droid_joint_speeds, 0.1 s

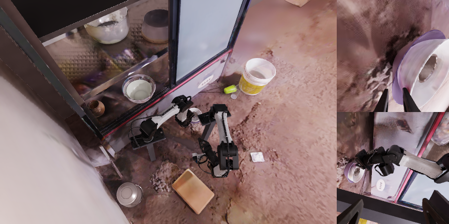R joints 160 178 88 -82 29 72, -90 -111 293, 98 17 -12, 7 27 96, 90. L joints -65 189 92 39 -3 -94, 191 -165 61, 27 -46 -84, 42 -73 54, 21. Camera -445 258 1488, 48 -18 -86, -35 -94 0

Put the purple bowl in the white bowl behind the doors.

[0.00, 0.00, 0.00, 0.00, 0.00, 0.00, 0.04, 0.01, 0.12, 0.20, -0.11, 0.00, 0.00, 0.77]
